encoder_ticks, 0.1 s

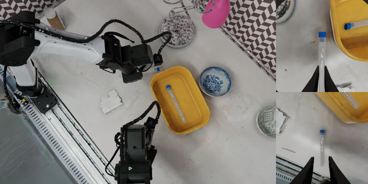R joints 51 70 42 -46 7 23, 168 -126 83, 25 14 -96, 45 -89 -1, 38. L joints -34 105 69 -34 -5 -4, 337 91 50, 30 -12 -95, -49 -87 -4, 13. Camera 148 -133 900, 16 19 -97, 76 -65 0
2633,2842,2531,1522,2125,2314,38,1657,3242,2829,1656,1995,2007,13

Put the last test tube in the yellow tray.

2657,2866,2454,1620,2143,2352,38,1657,3243,2826,1658,1995,2006,0
